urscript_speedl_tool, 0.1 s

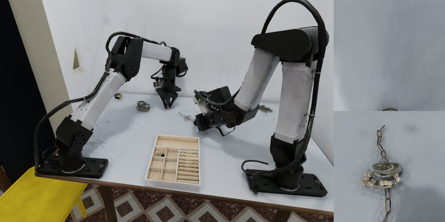R 125 453 703, -42 58 70, 86 1 51, 3. L 5 449 845, -3 100 4, 82 1 57, 18. Camera 467, 0 49 87, 100 0 0

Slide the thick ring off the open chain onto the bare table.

speedl(in_tool([0.000, 0.000, 0.000, 0.00, 0.00, 0.00]), a=5) # right
rq_move(255) # right
speedl(in_tool([-0.004, 0.001, 0.003, 0.04, 0.03, 0.03]), a=5) # left
rq_move(216) # left
